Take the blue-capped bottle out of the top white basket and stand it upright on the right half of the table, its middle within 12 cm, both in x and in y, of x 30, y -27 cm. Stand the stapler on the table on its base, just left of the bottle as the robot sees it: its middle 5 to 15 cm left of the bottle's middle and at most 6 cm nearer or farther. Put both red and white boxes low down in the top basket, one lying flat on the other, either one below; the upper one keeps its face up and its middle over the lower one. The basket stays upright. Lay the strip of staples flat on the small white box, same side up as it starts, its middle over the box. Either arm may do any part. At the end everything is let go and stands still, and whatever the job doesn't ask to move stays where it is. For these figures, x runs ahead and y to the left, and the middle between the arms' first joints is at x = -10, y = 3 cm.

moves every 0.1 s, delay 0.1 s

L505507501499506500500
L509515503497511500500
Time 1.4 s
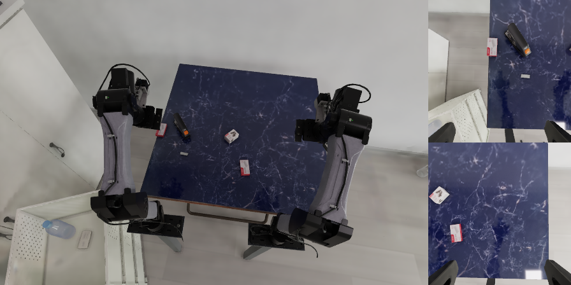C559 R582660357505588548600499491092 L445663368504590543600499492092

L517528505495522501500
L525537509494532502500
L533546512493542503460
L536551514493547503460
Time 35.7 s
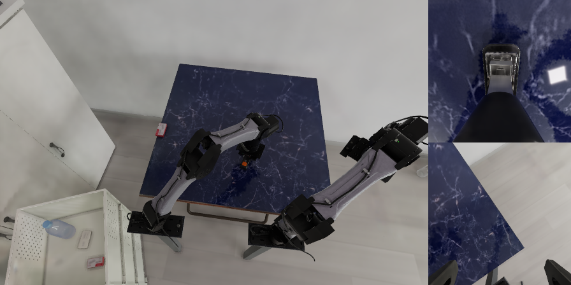C559 R619660334532588536576499435092 L540726367500600500591500459029

L499506500
hold
L500497500
L500497500
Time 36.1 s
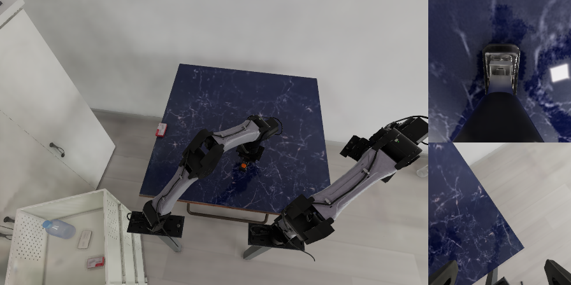C559 R619660334532588536576499435092 L540730367498600498591501459029

L500497500
L500497500
L500497500
L501497500
L500497500
L500497500
L500497500
L500497500
L500498500
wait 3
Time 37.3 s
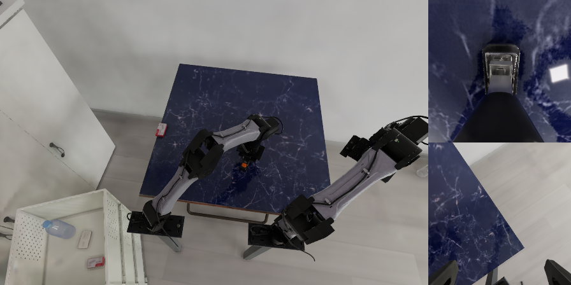C559 R619660334532588536576499435092 L540729367499600499591501459029

hold
hold
hold
L500500500500500500530
L500500500500500500530
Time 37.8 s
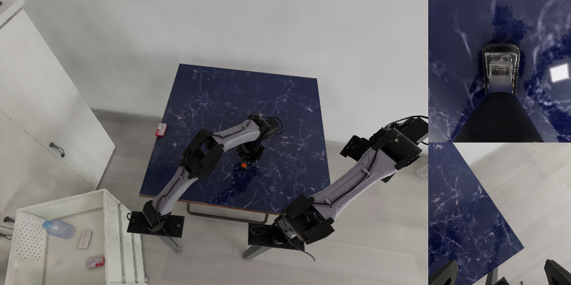C559 R619660334532588536576499435092 L540729367498600499591501459034

L500501500500500500519
L499502499
L499502499
L499502499
L499491499
L499479499
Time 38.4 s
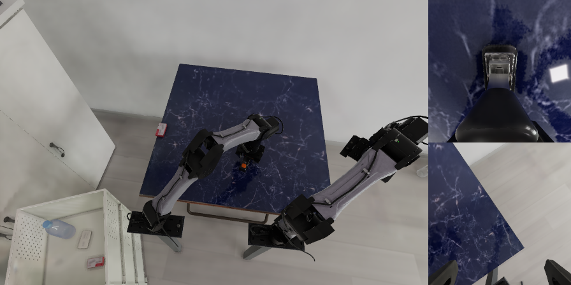C559 R619660334532588536576499435092 L540728367499600499591501459058

L499457500501500498500
L498440500503500496500
L493426499505500494506
L488413499507499491506
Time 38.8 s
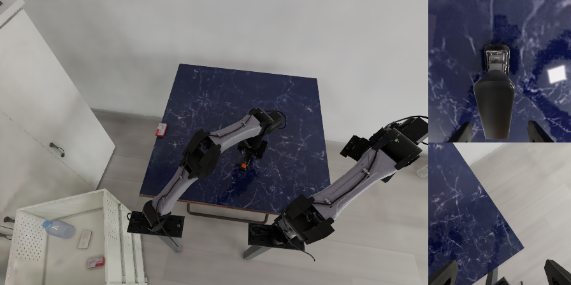C559 R619660334532588536576499435092 L542718368501600500591499459059

L479410503510498489500
L470414508511497488500
L453437515508496493500
L443457521505495497500
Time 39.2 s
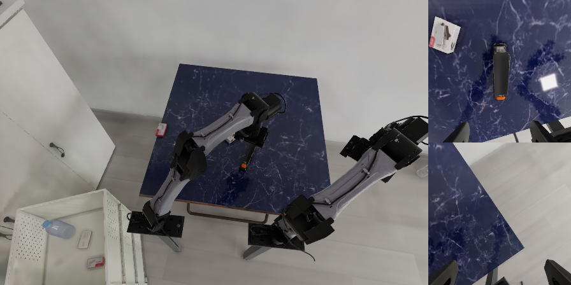C559 R619660334532588536576499435092 L537694369512599510591493460063

L431482525500495503500
L424500526497495507500
L421511525495496507500
L422514524495497506500
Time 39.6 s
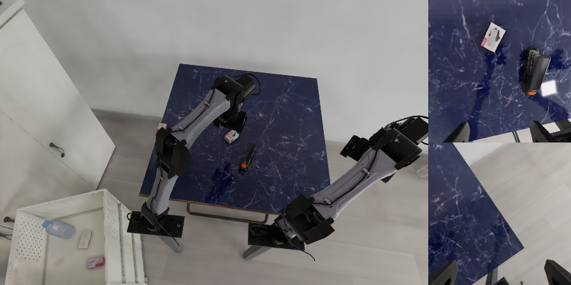C559 R619660334532588536576499435092 L515688379508599510595495468063

L424514524497498504500
L427513525499498503500
L429516527501499501500
L430517530503499500500
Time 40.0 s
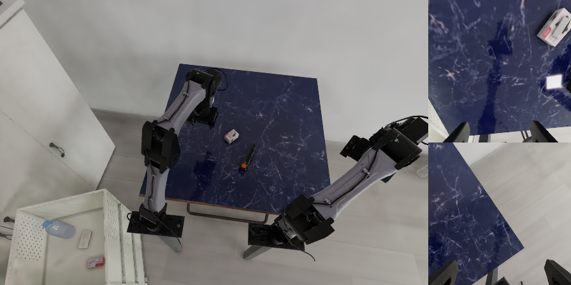C559 R619660334532588536576499435092 L489695386500600501597500476063

L431520532504499500500
L432521533504499500500
L433527533503499500500
L432536533501500501500
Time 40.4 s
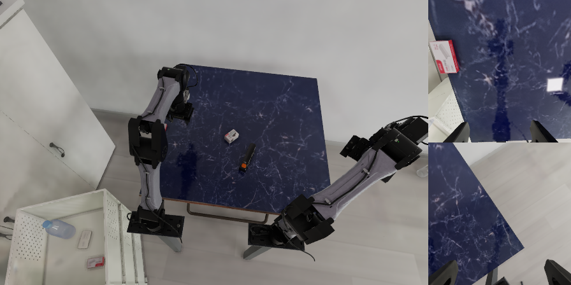C559 R619660334532588536576499435092 L465700395500600501598500482063

L439544531499500501500
L446543530499501500500
L463537526
L475531523504503500500
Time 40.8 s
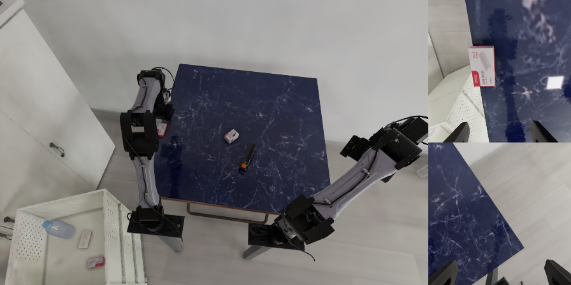C559 R619660334532588536576499435092 L444713401500600495599499486063

L488527517504503501500
L494527512503502500500
L496524507
L497520505
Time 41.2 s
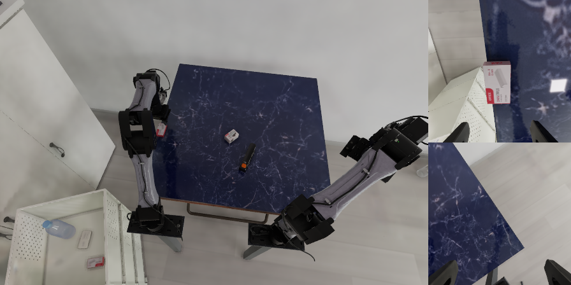C559 R619660334532588536576499435092 L441719405500600498599500484063

L497515505
L497513504
L497513503
L497513502
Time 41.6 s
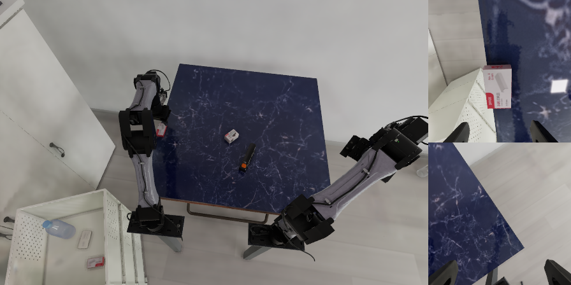C559 R619660334532588536576499435092 L441720405500600499599500483063

L498512501
L498508501
L498503502
L499499501
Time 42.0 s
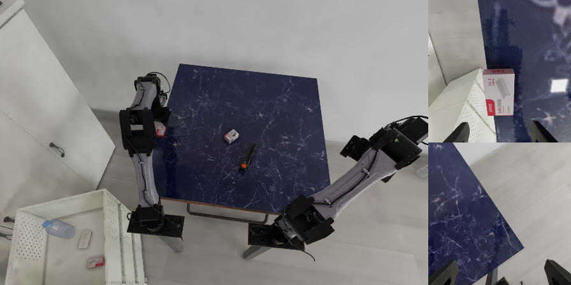C559 R619660334532588536576499435092 L440723406500600498599500484063

hold
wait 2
L501509498500499500500
L500519497500498500500
L500523497
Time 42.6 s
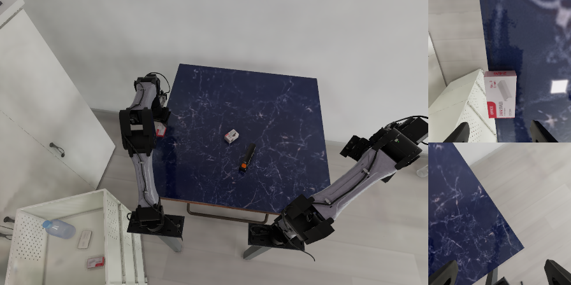C559 R619660334532588536576499435092 L440725405500600497599499484063

L500519502
L500513506503498501500
L500511506502498501500
L500509504
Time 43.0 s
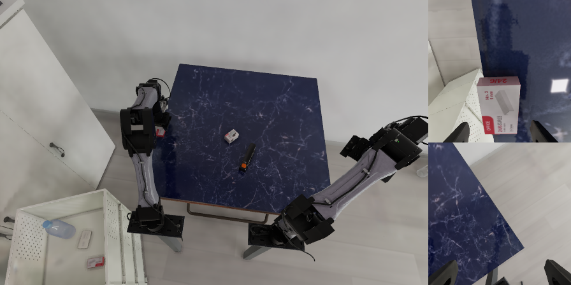C559 R619660334532588536576499435092 L440731404500600497599499484063

L500508502
L500506501
L500504500
L500503499500498500493
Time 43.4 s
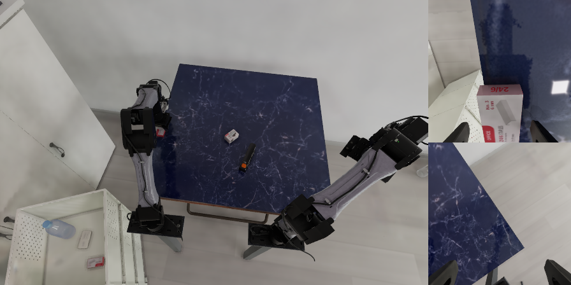C559 R619660334532588536576499435092 L440732405500600498599500484063

L500503499500498500493
L500503499500498500486
L500501500500498500486
L500500500500498500486
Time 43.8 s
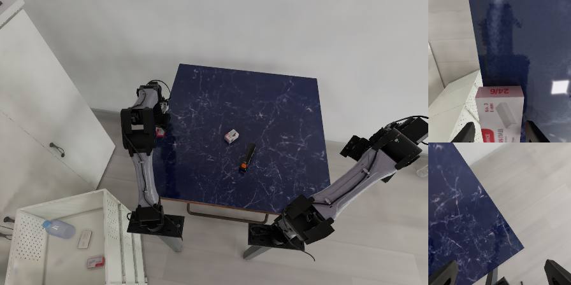C559 R619660334532588536576499435092 L440733405500600498599500484049

L500500500500498500486
L500500500500499500486
L500500500500499500486
L500500500500500500493
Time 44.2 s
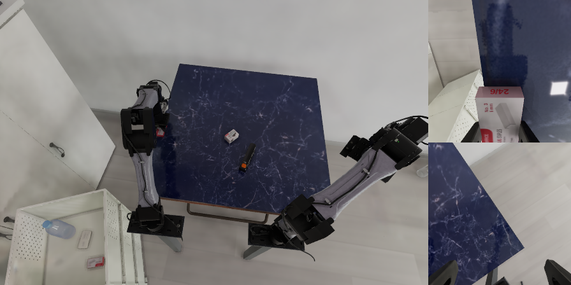C559 R619660334532588536576499435092 L440733405500600498599500486038

L500500500500500500493
L500488499500499500493
L499476498500498500490
L492463489500492500490
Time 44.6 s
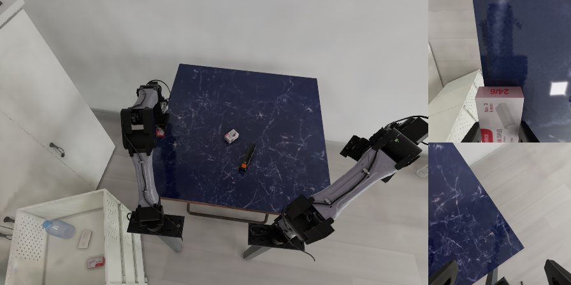C559 R619660334532588536576499435092 L440733405500600498599500486038

L484451481500486500490
L469447463501480501490
L457443449503476501490
L451453434502474501490
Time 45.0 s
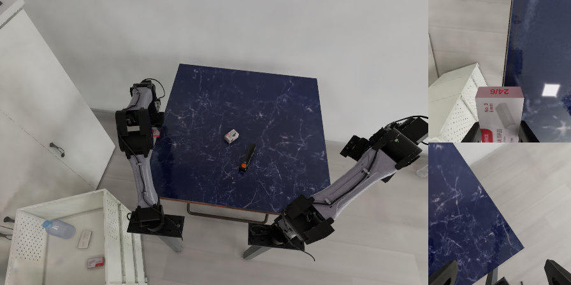C559 R619660334532588535576499435092 L433727399500600496600500500038

L449465430501473501490
L451482430501474500490
L453493432501475501490
L453501437503476502490
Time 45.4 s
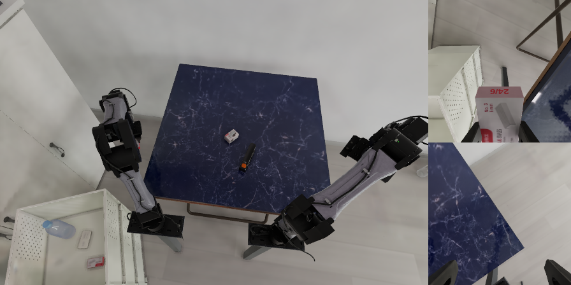C559 R619660334532588535576499435092 L415720375502600494595500532038

L452506442505477503490
L451510445506478504490
L451512446506479505490
L450511447506480506490
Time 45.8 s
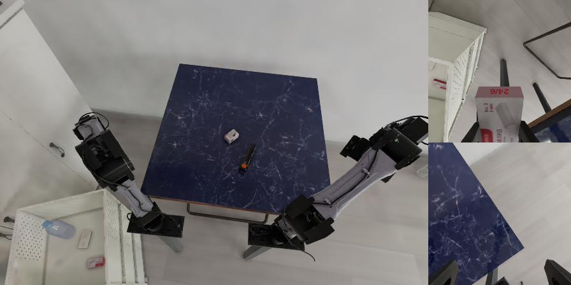C559 R619660334532588535576499435092 L400726352506600493580499560038

L449510446506481507490
L448509444505482507490
L449509442504483507490
L455515439502484505490
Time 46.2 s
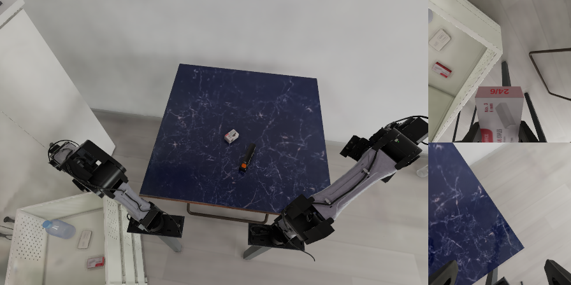C559 R619660334532588535576499435092 L385732331505600497558499581038

L461524436501485503490
L470533435501485502490
L475538435500485503490
L482543437500485504490
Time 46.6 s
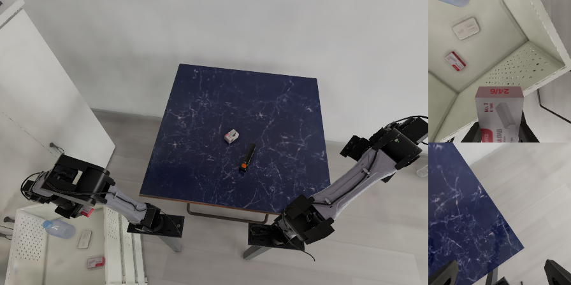C559 R619660334532588535576499435092 L373741308505600499535499594038

L484547438500485504490
L487552440500485505490
L487554441499485505490
L489558445499484506490
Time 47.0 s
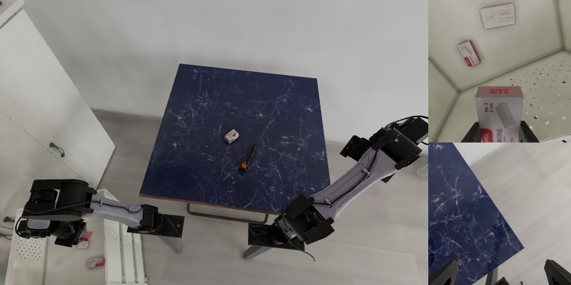C559 R619660334532588535576499435092 L372759286507600501512499599038

L488561448498483506490
L484561458498484506490
L478559466497484507490
L474547478496488508490
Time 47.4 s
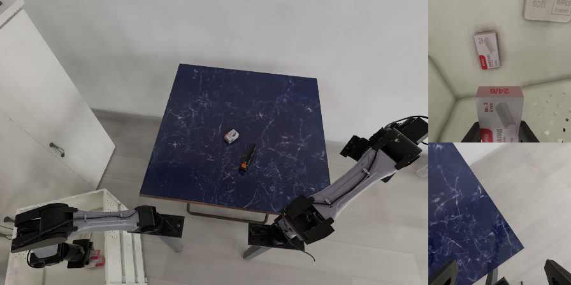C559 R619660334532588535576499435092 L376781272509600503491498600038

L476538485496492508490
L480526490497496507490
L481519491497498506490
L484509492498499505490
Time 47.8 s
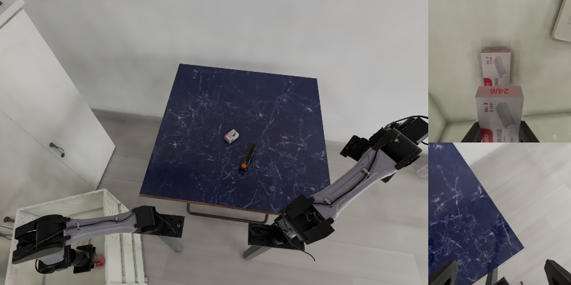C559 R619660334532588535576499435092 L373795269506600502483499598038

L485502493498499504490
L487499494498499504490
L488498494498500503490
L489498495498500503490
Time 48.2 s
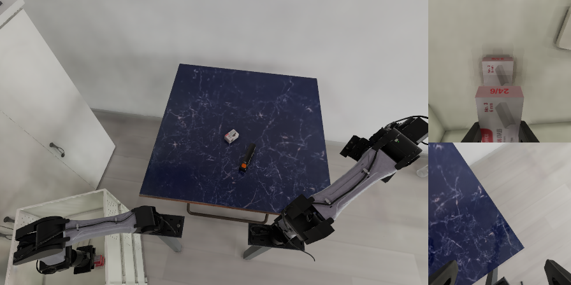C559 R619660334532588535576499435092 L372797268504600502482499598038

L491498495
L492498496
L495499497
L497499498
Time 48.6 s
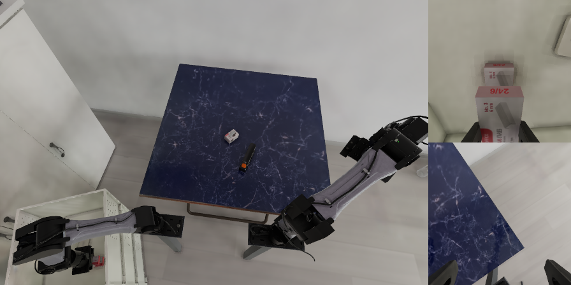C559 R619660334532588535576499435092 L370797268502600501481499598038

hold
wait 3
L500505499
L499510498500501500490
L499515498
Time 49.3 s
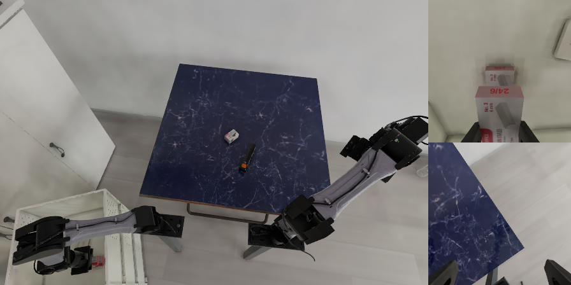C559 R619660334532588535576499435092 L369797267501600501481500598038

L501518499
L502517500
L502514500
L501511500
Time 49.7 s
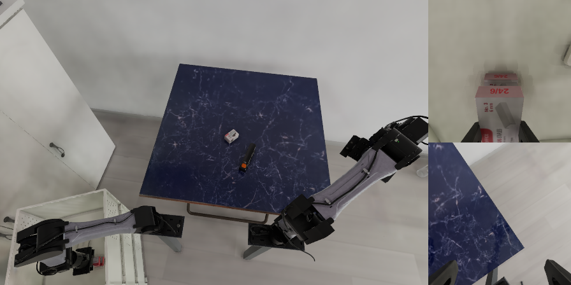C559 R619660334532588535576499435092 L369802267501600501481499598038

L500509499
L500508499
L501507499
L502505500
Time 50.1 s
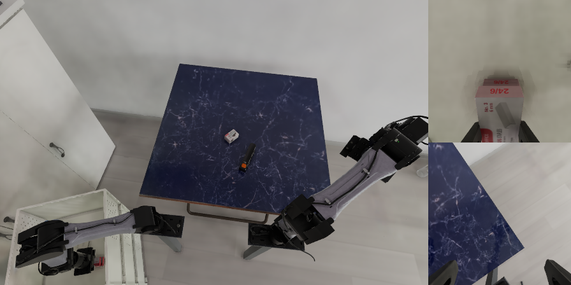C559 R619660334532588535576499435092 L368805267501600501481500598038

L502504500
L502503500
L502502500
L503502500
L503502500
L503502500
L503502501
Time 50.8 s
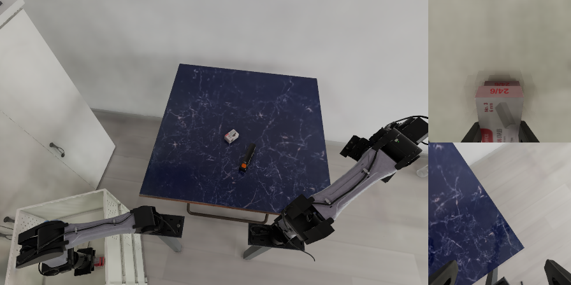C559 R619660334532588535576499435092 L368805267501600501481500598038

L502501501
hold
hold
L501500501500501499538
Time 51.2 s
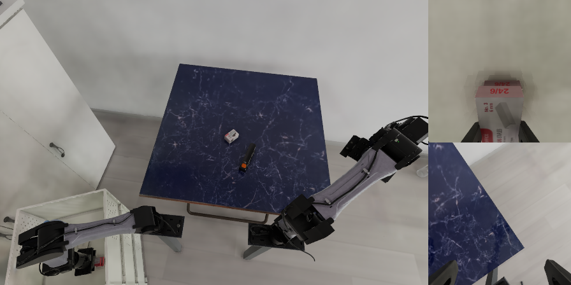C559 R619660334532588535576499435092 L369806267501600501482500598038

L501500501500501499538
L501500501500500499523
hold
hold
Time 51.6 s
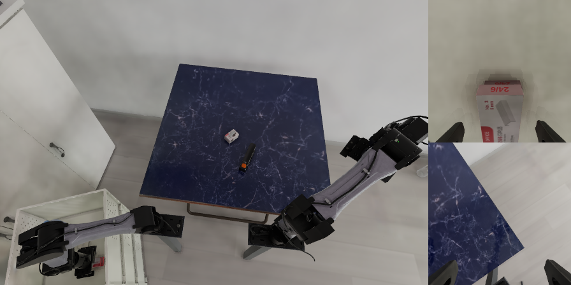C559 R619660334532588535576499435092 L369806266501600500482500598074

hold
L501489501
L501479501500501500500
L498458505499503504500
L494438508498505508500
L478421514496506516493
L463416521495508522493
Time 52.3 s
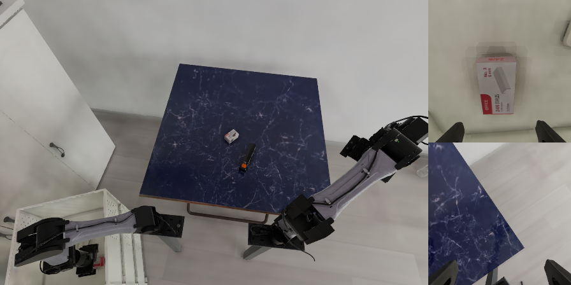C559 R619660334532588535576499435092 L373797268501600500483500599073

L457419532496509526491
L456423537497508528494
L453427540499507530500
L451428542501505531500
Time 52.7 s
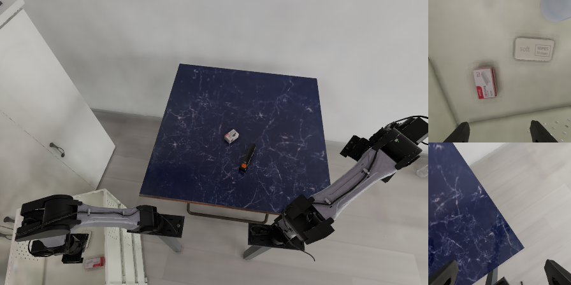C559 R619660334532588535576499435092 L364774277481598496495504600063

L445433544503505533500
L442438546504504535500
L443454541505503534500
L445466536505502533500
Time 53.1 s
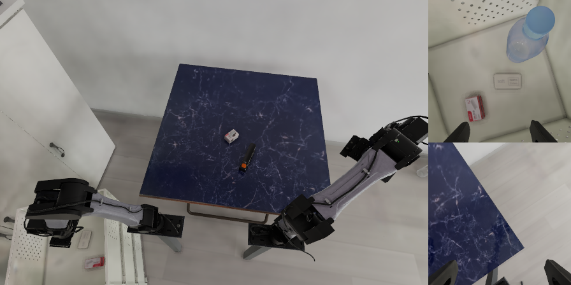C559 R619660334532588535576499435092 L351758290456590497503504600063

L450478526505501529500
L456489519504499525500
L467497513504498518500
L470495509503498516500
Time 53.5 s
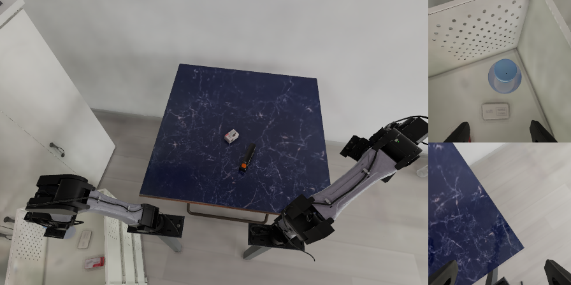C559 R619660334532588535576499435092 L341758298440580501505502600063

L472486506503498515500
L473480505502498514500
L477478505502498512500
L479479505502499511500
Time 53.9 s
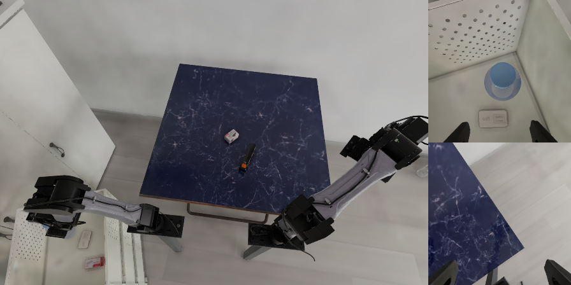C559 R619660334532588535576499435092 L339761299437578501504502600063

L481481505502499510500
L482481505502499510500
L484483505502499509500
L488486503502499507500
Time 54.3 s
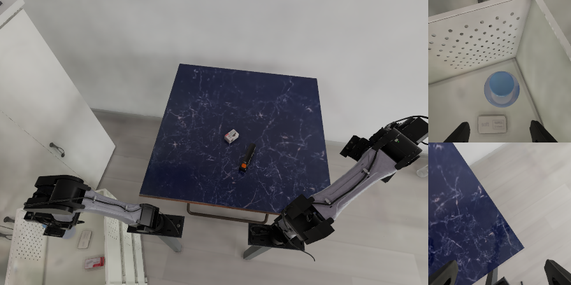C559 R619660334532588535576499435092 L336759299434575501503501600063

L492490501501500504500
L495493500
L497495500
L499497500
